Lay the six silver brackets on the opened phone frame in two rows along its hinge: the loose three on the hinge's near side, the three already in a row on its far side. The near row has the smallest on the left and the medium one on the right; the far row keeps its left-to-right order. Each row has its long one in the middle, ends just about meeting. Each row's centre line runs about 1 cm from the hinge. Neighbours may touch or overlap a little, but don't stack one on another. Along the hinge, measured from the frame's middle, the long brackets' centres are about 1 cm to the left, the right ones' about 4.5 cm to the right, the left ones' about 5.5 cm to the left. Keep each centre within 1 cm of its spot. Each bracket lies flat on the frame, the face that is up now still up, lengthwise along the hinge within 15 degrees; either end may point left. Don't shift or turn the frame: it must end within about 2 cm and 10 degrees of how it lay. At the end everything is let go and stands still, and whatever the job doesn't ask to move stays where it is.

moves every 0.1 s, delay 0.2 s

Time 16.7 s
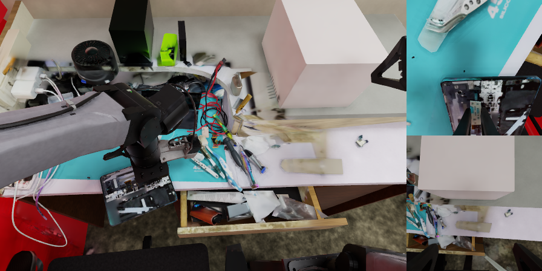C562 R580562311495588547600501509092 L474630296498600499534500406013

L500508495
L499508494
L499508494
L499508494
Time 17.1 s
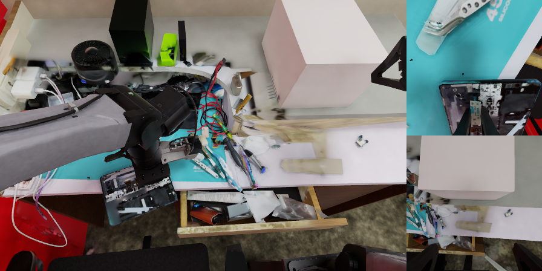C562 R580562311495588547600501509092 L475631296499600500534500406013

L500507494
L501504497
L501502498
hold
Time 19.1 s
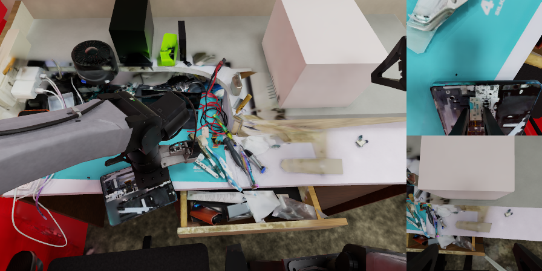C562 R580562311495588547600501509092 L474633294498600498533499406020

L473476524501528500506
L472481522500530500506
L473483522500531500500
L472486524500531501500
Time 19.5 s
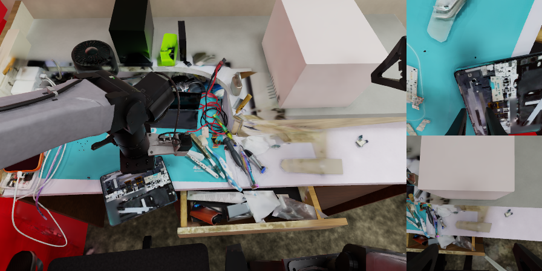C562 R580562311495588547600501509092 L468629302499600499514499401025

L472490523499532501500
L472494522498532502505
L471499521497532503505
L471505519496531503506
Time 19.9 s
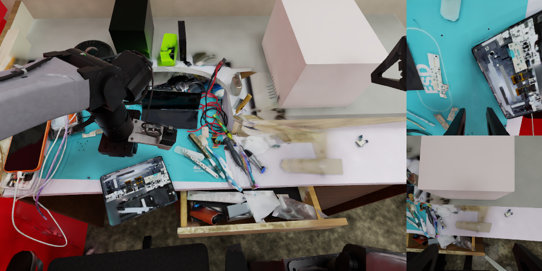C562 R580562311495588547600501509092 L460624310500600501489502401028

L473506516496529503500
L477506513496525503500
L483507510497518502500
L487508507497512502500
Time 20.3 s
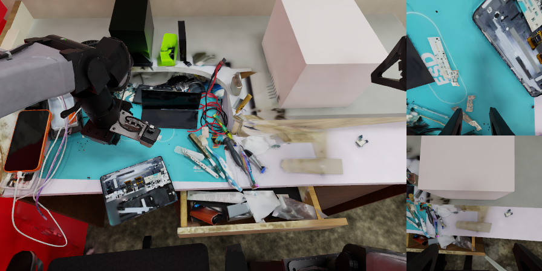C562 R580562311495588547600501509092 L453625317500600502464502407035

L488510506497507502500
L489510507497505502500
L490510508497504502500
L490510509498503502500
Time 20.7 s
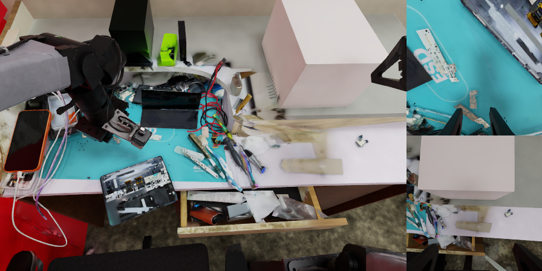C562 R580562311495588547600501509092 L450626319500600500455500411035

L491508510
L492507510
L493505509
L495504509
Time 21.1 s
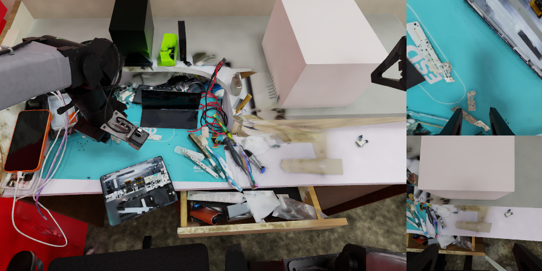C562 R580562311495588547600501509092 L448629319499600498454498411035

L495503508
L495503508
L495503508
L495503506
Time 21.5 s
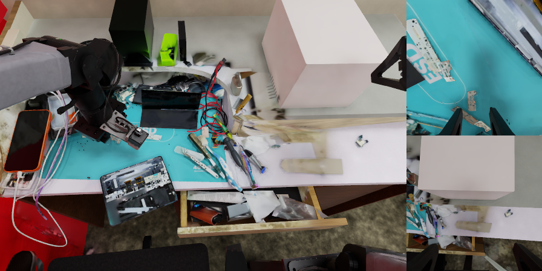C562 R580562311495588547600501509092 L448629320499600498453498412035

L496502502
L498500500
hold
hold
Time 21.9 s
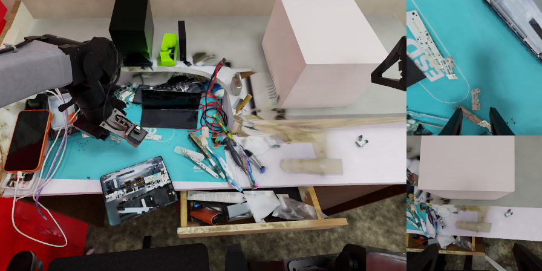C562 R580562311495588547600501509092 L447630322499600499452498412035

hold
L500501498
L500501498
L498503499
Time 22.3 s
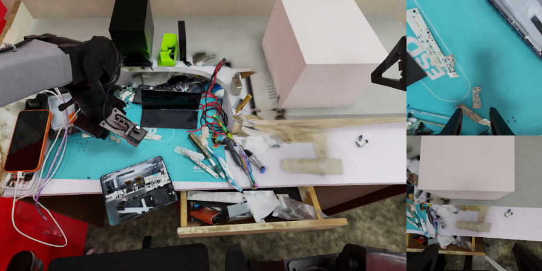C562 R580562311495588547600501509092 L447630322498600499452498412035

L496506500
L496508500
L497510500
L498512500
L499513500
L499514499
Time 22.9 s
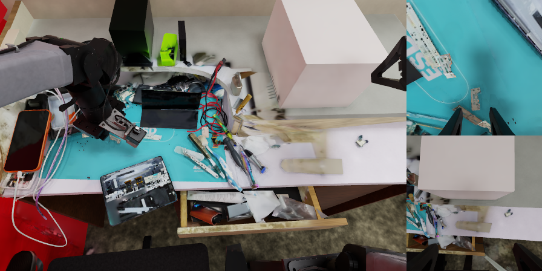C562 R580562311495588547600501509092 L446631322498600498452497412035

L498515497
L498514496
L498513496
L498511497
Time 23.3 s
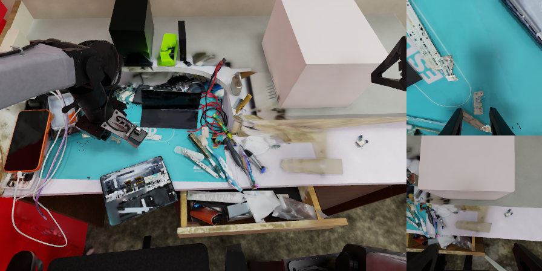C562 R580562311495588547600501509092 L446633323498600499452498412035

L498509497
L498508497
L498508496
L498508496499500500495
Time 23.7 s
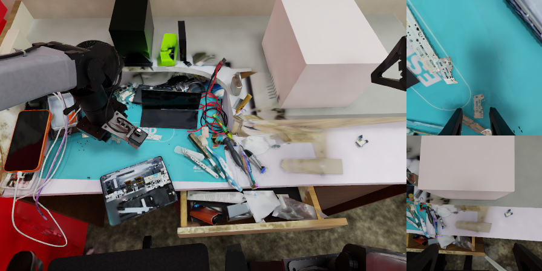C562 R580562311495588547600501509092 L446634323498600499452498412035

L498507496499500500495
L499503499500500499495
L500501500501500499495
L500501500500500499495
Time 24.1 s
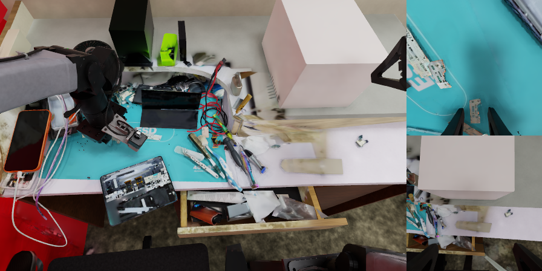C562 R580562311495588547600501509092 L446636322498600498452497412030

L500501499500500500495
L500501498499499500495
L499501497499499500495
L500501497499500500495
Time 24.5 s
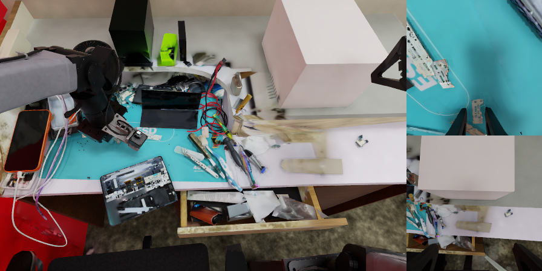C562 R580562311495588547600501509092 L446636323498600499452498412023

L500501498499500500495
L500501498500500500495
L500501498500500500495
L501501498500500500495
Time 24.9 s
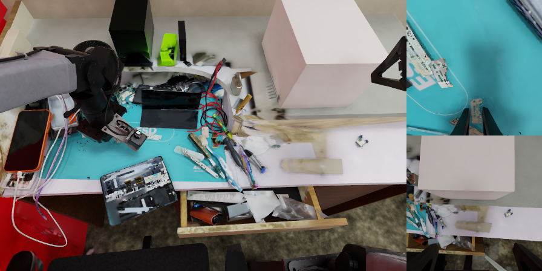C562 R580562311495588547600501509092 L446636322498600499452498412017

L501501499500500500495
L501500500500500500495
L501501500500500500495
L501501500500500500509
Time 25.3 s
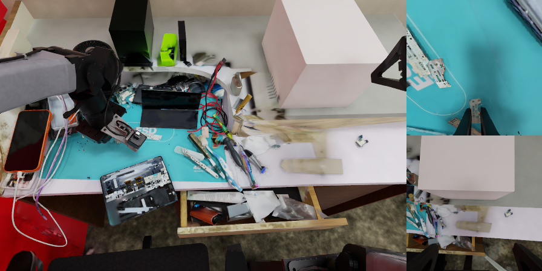C562 R580562311495588547600501509092 L445636322498600498452498412013

L501493500
L501487500
L501478500
L501470500
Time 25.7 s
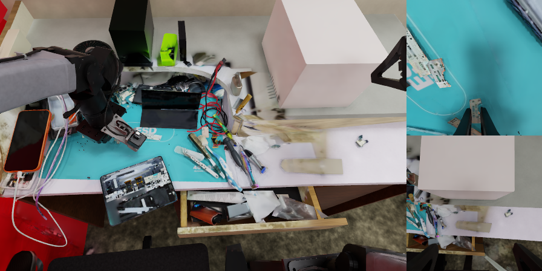C562 R580562311495588547600501509092 L445636322498600498452498412013

L501470500
L502473502
L502477502
L502478502
L502478503
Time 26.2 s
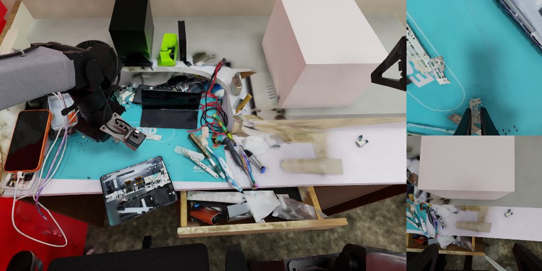C562 R580562311495588547600501509092 L445634321497600496452496412013

L502478504
L502480504503500499500
L502484502
L501490500
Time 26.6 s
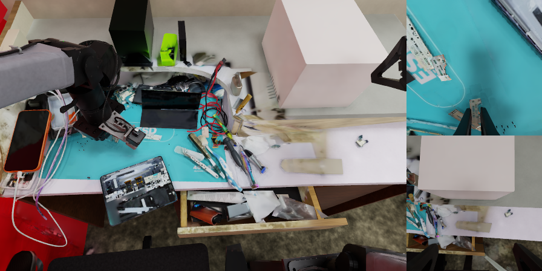C562 R580562311495588547600501509092 L445633321497600496452495412013

L501497499
hold
L501502501
L501502501
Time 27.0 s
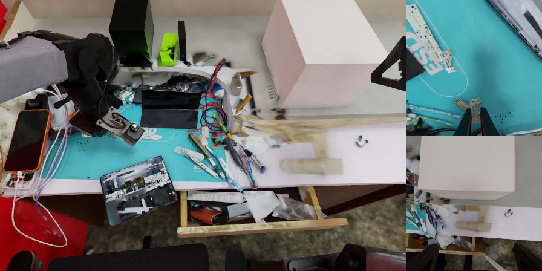C562 R580562311495588547600501509092 L445628322498600498452498412013

L501502501
L501502501
L501502501
L501502501
L500502501
L500502501
L501502501
L506493496500494500500
L511485492500488500500
L519483482500481500500
L526481474500477499500
L530484467500475499500
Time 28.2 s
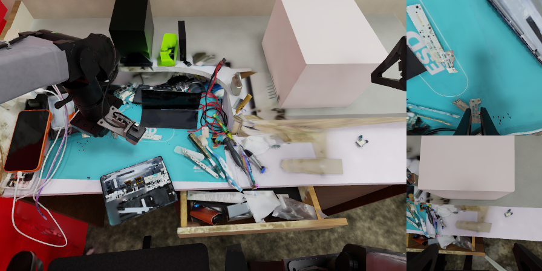C562 R580562311495588547600501509092 L446628322498600498456497410013

L528492461498472500500
L527501459496471500500
L527506460496470500500
L527507462497470500500
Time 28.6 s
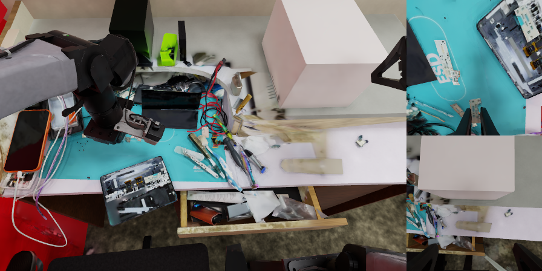C562 R580562311495588547600501509092 L457622314499600501476501403013

L528506464499469499500
L529507468500469499500
L528508472501470498500
L521507482502476498500
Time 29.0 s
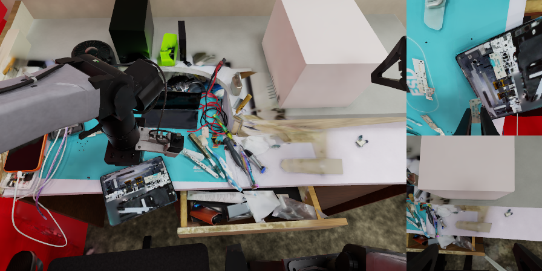C562 R580562311495588547600501509092 L465624301497600497501497400013

L517508484502479497500
L516507487502482497500
L516508487502484497500
L516507488502487497500
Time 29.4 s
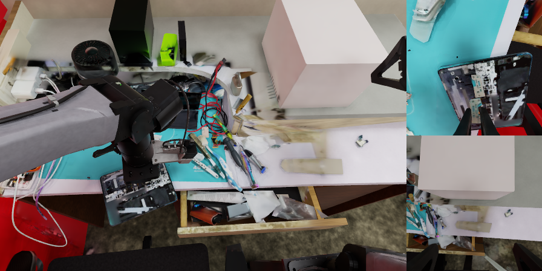C562 R580562311495588547600501509092 L471627294496600497522498402013

L511506492502490498500
L507507495501493498500
L505508497501495498500
L504511496501497498500
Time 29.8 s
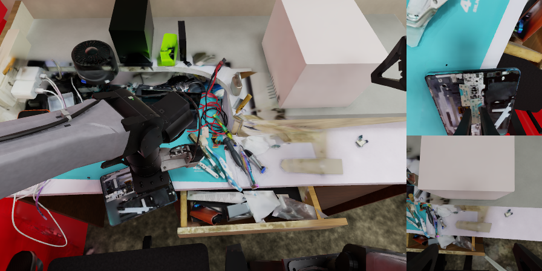C562 R580562311495588547600501509092 L475628291497600498532499405013

L504513495
L505513495
L505512496
L504510497
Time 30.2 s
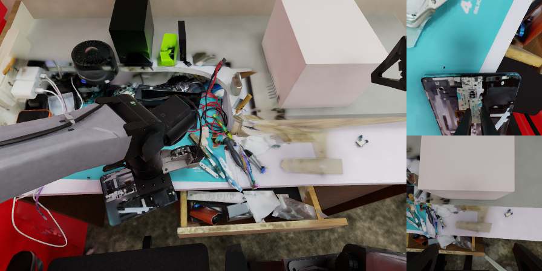C562 R580562311495588547600501509092 L475630290498600498535499406013

L503509497
L502508497
L502508496
L501508496
